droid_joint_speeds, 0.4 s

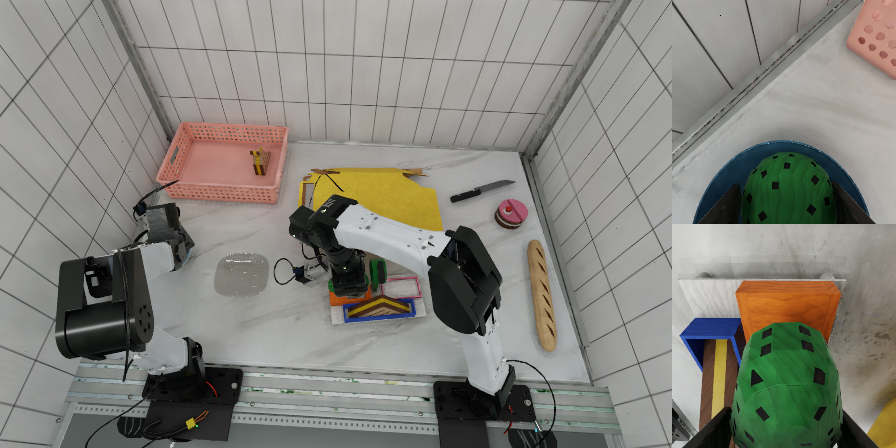R joints 55 118 99 -81 10 -42, 222 -28 93, 4 -25 -97, 99 15 0, 63. L joints 16 85 32 4 -19 -22, 318 451 51, 51 49 -71, 70 -71 1, 63. Camera -145 0 856, 56 3 -83, 5 -100 1

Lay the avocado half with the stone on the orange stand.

[0.00, 0.00, 0.00, 0.00, 0.00, 0.00, 0.76, 0.01, -0.01, 0.00, -0.01, 0.02, 0.00, 0.19]
